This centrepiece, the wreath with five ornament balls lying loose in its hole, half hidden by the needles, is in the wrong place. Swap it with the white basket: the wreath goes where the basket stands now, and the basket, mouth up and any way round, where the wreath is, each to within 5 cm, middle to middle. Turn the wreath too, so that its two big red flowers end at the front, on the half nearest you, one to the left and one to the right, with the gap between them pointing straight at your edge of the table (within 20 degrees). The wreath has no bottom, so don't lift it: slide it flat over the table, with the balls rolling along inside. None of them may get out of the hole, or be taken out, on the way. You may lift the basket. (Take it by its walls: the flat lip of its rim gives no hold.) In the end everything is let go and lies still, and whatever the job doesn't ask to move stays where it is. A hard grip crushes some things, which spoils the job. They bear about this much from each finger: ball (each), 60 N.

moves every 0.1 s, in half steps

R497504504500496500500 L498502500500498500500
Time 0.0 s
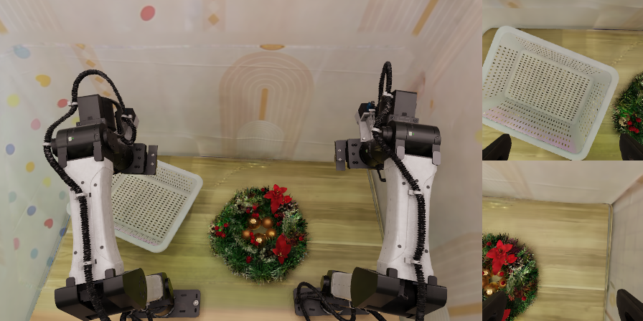C556 R575653355496588547600504500094 L436656350503588547600501494094

R492506507498492500500 L494504499500496498500
R483516515496482497500 L489510496499490496495
R473524523493470494500 L483514494499486494495
R459536530491458494494 L473518490500478492495
R454542535491452494494 L470518489502472490500
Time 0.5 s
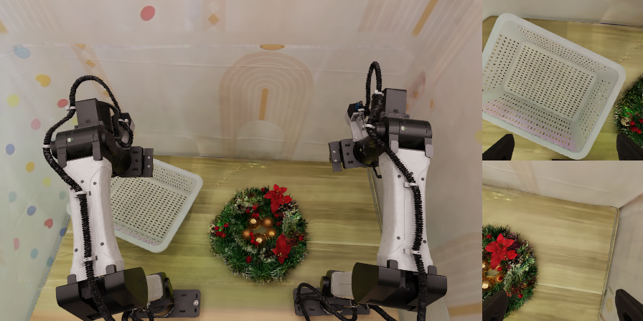C556 R572656358493590542599501513090 L433660349501590544600498501088

R447546536491448494495 L468520485503468486500
R443544537493444494500 L469518483505466485500
R438544534495442497500 L469518481507466485495
R436544531495442497500 L471518482507466485495
R435546527494442499500 L473518482507464485494
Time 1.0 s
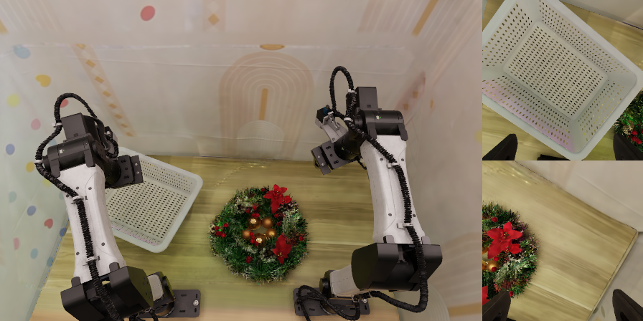C556 R562665363486593533590498543087 L426667344498591541597492522082

R433548525494442499500 L473520482507464485500
R432550520494442501494 L474522480508464483500
R431550518494442501494 L476522479508464483500
R430550514496442501495 L478520479509464486500
R429552509495440503500 L480520479509464486500
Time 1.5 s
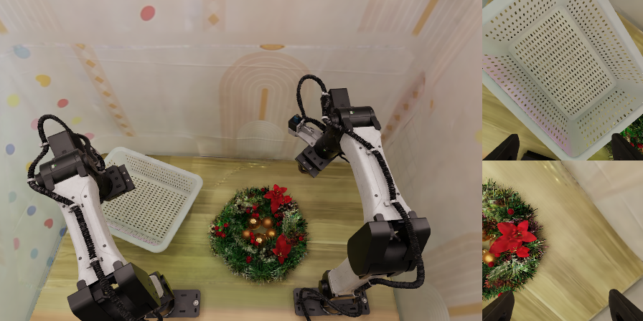C556 R551674367480595523570498571080 L421674338497592539588484545080

R427552505493440503500 L480520479509464486493
R428552503493442503500 L478522479509464486493
R427554499493442505500 L480524477507464485494
R426556495493442505500 L483524476509464486500
R426556491493442505495 L485522476509464486500
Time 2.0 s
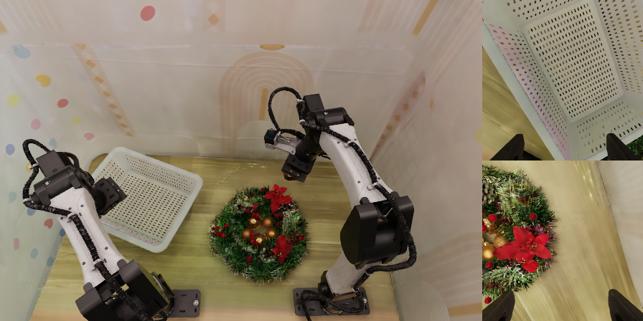C556 R539683368476596512542499591079 L417682332496592538573477564071

R427556487492440507495 L487522475509464486500
R428556483491442506495 L488522477509466488495
R429558479491442506500 L489524475509464488495
R432556475491444506500 L490522478509468488495
R441550471490450508500 L494516482508472489500
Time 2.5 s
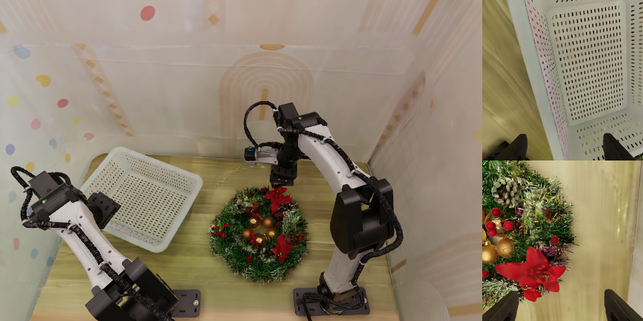C556 R527693366475597501510502600073 L414689326495593537555472578065

R450542473490458508500 L496510489510478492500
R466530478490470508500 L499502496509484494500
R468526479491476506500 L500500498509488496500
R470526477491478506500 L500498498507490497500
R468526475491478506500 L503500496507490497500
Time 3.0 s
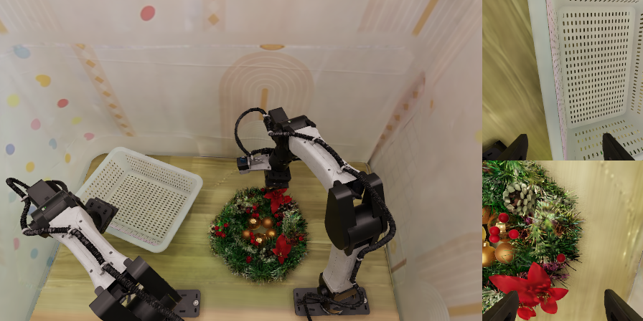C556 R522697365475597497493502600073 L414691324494592538548469582064

R471526473489480506500 L503498496507490497500
R475526474487482505500 L503498496507490495500
R479522475487486505500 L502496498507492497500
R479522475489486506494 L502498498505492497495
R477522475489484506494 L502498498505494497495
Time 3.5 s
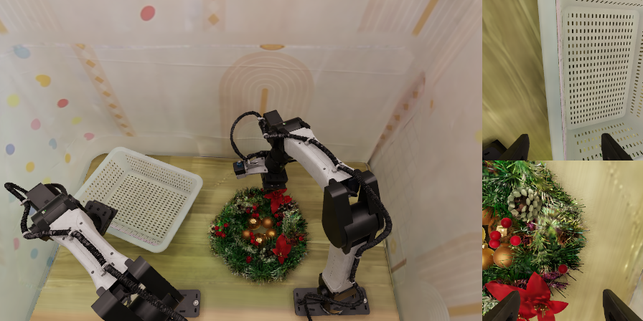C556 R520699364475597495486502599069 L414692323494592538544468584061

R479520475489486506500 L502498498505494497500
R483518476487490505500 L502496498505494497500
R486516479487494505500 L504496501505496497500
R488514479487496505500 L506494501505498497500
R488514479489496506500 L506494501504498499500
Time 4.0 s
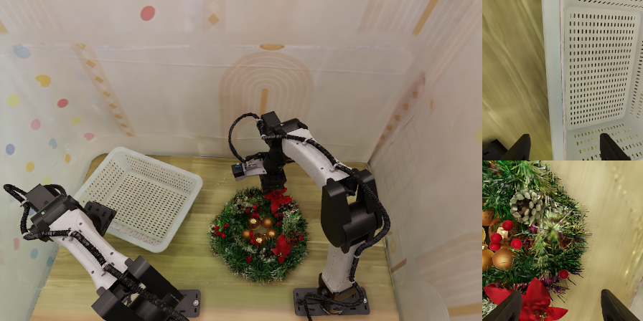C556 R519700364475596493482502598068 L413692323494592538543468585060

R488512479489496506500 L506494501504498499500
R492512480489496504500 L504496501
R493508486491496502500 L504496501
R498504489494498501500
R500500490
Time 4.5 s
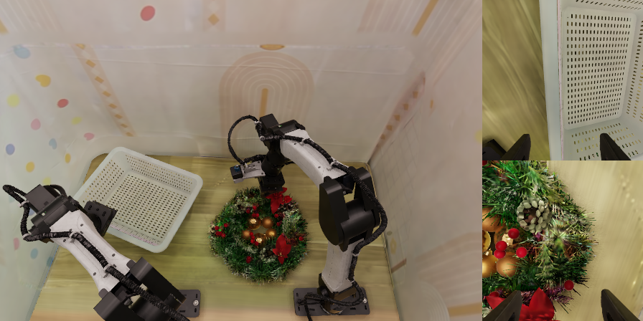C556 R517702362472595489480505598068 L414691323493592540542466584060

R504498493
R504498493
R506498493
R505498495
R503498496
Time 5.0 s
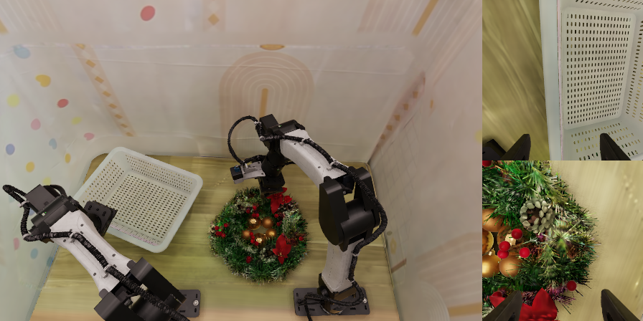C556 R517702361472595488480507598068 L414691323493591540542466584060

hold
hold
hold
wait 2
R500502502 L500510502
R498506502 L501518506
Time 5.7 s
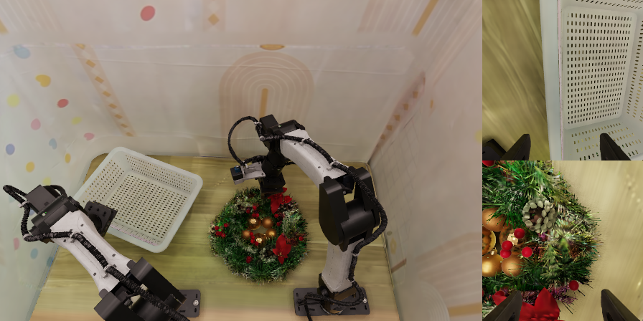C556 R517702361473595487480508598068 L414692323494592539541466585060

R496520499 L498538518
R492532498 L492552527
R490544500 L488564536
R483548511506502501500 L482568539
R480550516507504504500 L478560538503498507500
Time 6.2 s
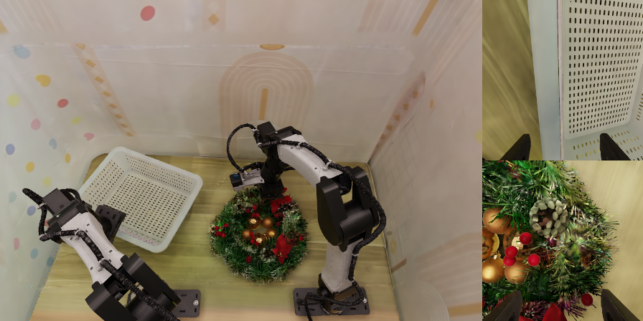C556 R517707358474595484479511597068 L416704326497592539541466585060

R480552518507504504500 L476550536503498507500
R480550518507504504500 L475536530504498509500
R479546520509506504500 L478528526503498507500
R480542518509506504500 L482520519501498506500
R480540518507506504500 L485514515
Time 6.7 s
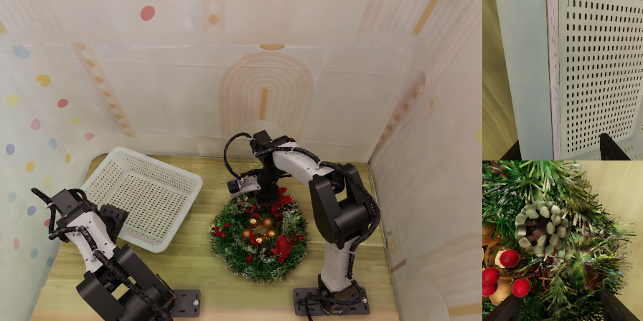C556 R515715357474595484478510597068 L415709330496591541541464584060

R482538519508506502500 L488512510
R482538519508506502500 L491510506
R485538515508506502500 L491510502
R486536518508504502500 L491510502
R488532518506504501500 L491510502495500503460
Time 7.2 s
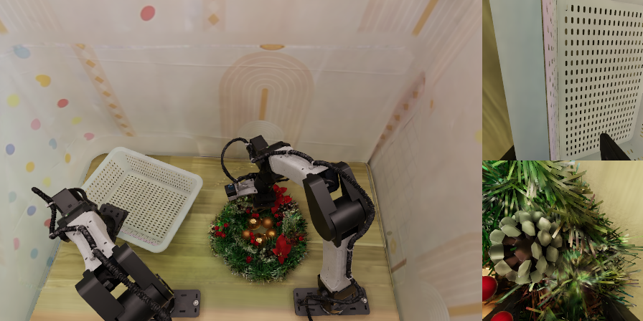C556 R512720358473595485479509597068 L414710331495591541541464584051

R489532514506504501500 L493510503497500504460
R492526511504504501500 L496506501498500502460
R494522509504506501500 L496502501500500502479
R494518509504506501500 L498490500500500500491
R496516509 L500478498
